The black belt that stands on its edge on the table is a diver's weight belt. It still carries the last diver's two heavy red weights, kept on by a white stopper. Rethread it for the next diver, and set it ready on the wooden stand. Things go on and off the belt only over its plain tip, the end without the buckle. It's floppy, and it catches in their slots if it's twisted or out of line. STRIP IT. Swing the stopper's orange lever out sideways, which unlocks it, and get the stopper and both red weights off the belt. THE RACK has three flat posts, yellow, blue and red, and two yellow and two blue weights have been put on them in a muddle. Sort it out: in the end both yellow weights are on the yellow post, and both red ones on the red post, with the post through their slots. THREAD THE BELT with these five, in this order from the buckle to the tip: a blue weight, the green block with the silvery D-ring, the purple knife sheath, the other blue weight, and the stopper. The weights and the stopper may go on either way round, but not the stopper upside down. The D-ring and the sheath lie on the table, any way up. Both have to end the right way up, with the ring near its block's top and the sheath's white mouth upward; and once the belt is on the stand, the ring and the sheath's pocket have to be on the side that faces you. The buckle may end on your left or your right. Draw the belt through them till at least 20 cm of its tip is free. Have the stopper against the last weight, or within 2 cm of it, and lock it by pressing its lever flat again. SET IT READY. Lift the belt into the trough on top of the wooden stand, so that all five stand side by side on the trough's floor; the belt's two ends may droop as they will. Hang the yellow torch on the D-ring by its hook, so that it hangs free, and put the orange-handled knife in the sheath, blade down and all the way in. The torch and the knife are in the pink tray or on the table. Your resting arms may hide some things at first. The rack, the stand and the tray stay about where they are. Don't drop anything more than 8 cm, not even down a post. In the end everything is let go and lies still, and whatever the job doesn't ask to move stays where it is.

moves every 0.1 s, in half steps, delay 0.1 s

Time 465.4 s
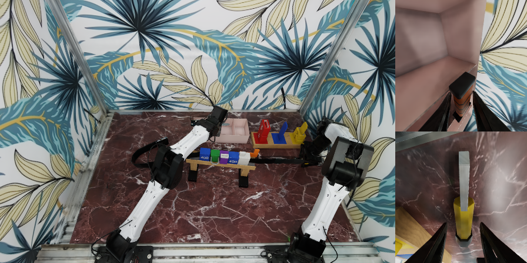C552 R628716377488599502483500401054 L525703425516566574507425565037

hold
R500498500500500500460 L500498500501500502463
R500498500500500500460 L500498500501500502463
R498498501500500500466 L500500500500500500480
R500498500500502500480 L500498500500498500480
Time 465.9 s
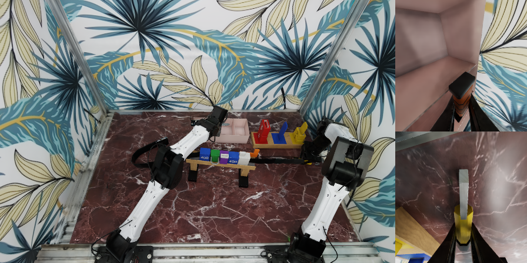C552 R628716377488599502483500401022 L525703425516566574508425565020

R500498500500502500480 L500498500500500500480
R500498500500500500480
R497476499 L499482492
R494454496 L497466484
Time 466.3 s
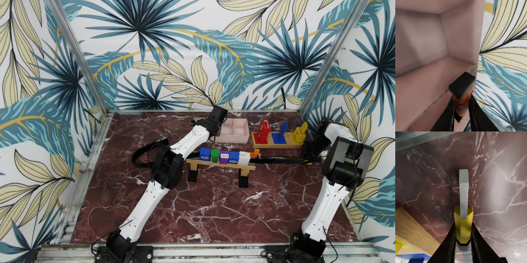C552 R628716377488599502483500401022 L525703425516566573508425566020

R493428494 L494446467
R493402499 L490426457
R493392499505500498490 L486412454
R492388497507502497490 L494398457507498495490
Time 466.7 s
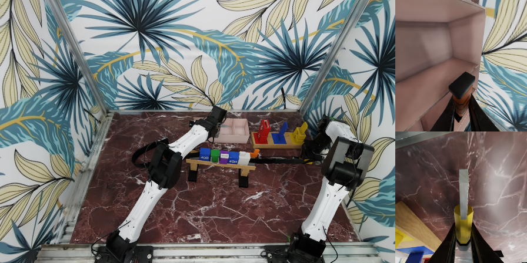C552 R627709376487599499483497401022 L522701420514569571510428568020

R493412494505502498490 L500410470508498494490
R496436495 L503432481508496494490
R498458496 L500456489507496497490
R499464498 L496472491504494498490
